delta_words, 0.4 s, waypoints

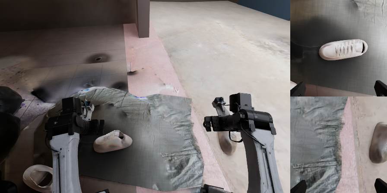R 340 548 333, 0 88 47, 100 -2 3, 95. L -253 553 313, 0 89 45, 100 -2 5, 95. Camera 856, 0 72 69, 100 0 0

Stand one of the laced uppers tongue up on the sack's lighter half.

L left 1 down 16 away 6 cw 10
